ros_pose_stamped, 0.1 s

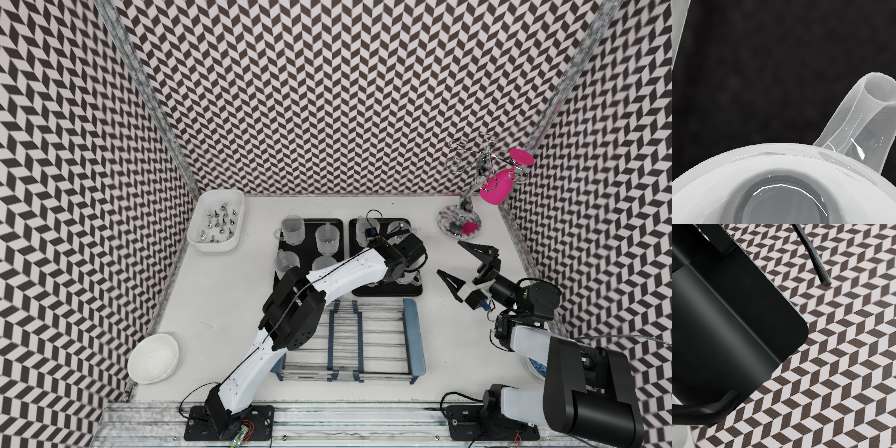R 298 -217 248, 57 81 12, 29 -34 89, 91. L 377 -52 73, 51 10 -86, 22 -97 1, 91. Camera -112 52 887, 63 0 -78, 0 -100 0
right_pose: {position: {x: 0.2980, y: -0.2175, z: 0.2476}, orientation: {x: 0.337, y: 0.569, z: 0.747, w: 0.062}}
right_gripper: {position: 0.0914}
left_pose: {position: {x: 0.3773, y: -0.0515, z: 0.0730}, orientation: {x: -0.957, y: -0.111, z: -0.267, w: 0.023}}
left_gripper: {position: 0.0914}

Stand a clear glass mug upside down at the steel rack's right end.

left_pose: {position: {x: 0.3834, y: -0.0505, z: 0.0696}, orientation: {x: -0.958, y: -0.106, z: -0.265, w: 0.025}}
